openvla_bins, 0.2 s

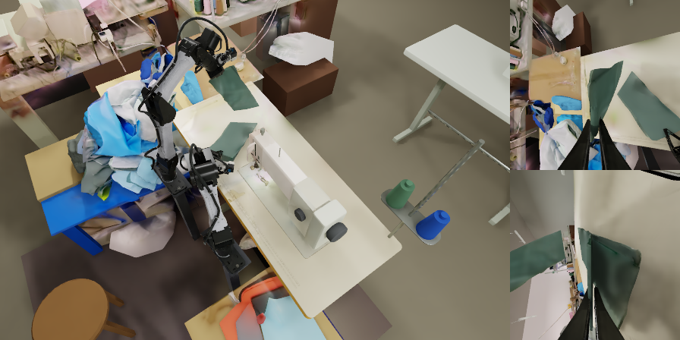R -164 -82 1451, 43 -49 76, -15 79 59, 3. L -154 -430 1331, 29 3 96, 45 88 -17, 10. Camera 1197, 0 -56 -83

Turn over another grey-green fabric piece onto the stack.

128 128 128 128 128 128 0 142 126 130 144 127 153 0
